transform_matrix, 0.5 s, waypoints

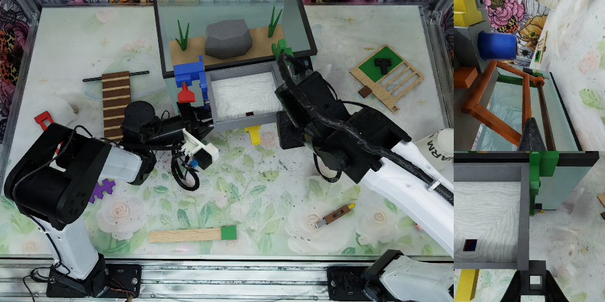R 298 -116 213, 57 10 -82, 18 -98 0, 24. L 353 33 108, 36 -93 -9, -26 -1 -97, 0. Camera -1 3 844, 34 2 -94, 1 -100 -2
right matrix: 0.803 0.183 0.568 0.298 0.151 -0.983 0.104 -0.116 0.577 0.002 -0.817 0.213; gripper: 0.024
left matrix: -0.897 -0.261 0.357 0.353 -0.368 -0.007 -0.930 0.033 0.245 -0.965 -0.089 0.108; gripper: 0.000

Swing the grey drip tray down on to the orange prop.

right matrix: 0.792 0.183 0.582 0.295 0.147 -0.983 0.109 -0.117 0.592 -0.001 -0.806 0.207; gripper: 0.022
left matrix: -0.897 -0.260 0.357 0.353 -0.368 -0.007 -0.930 0.033 0.245 -0.965 -0.089 0.108
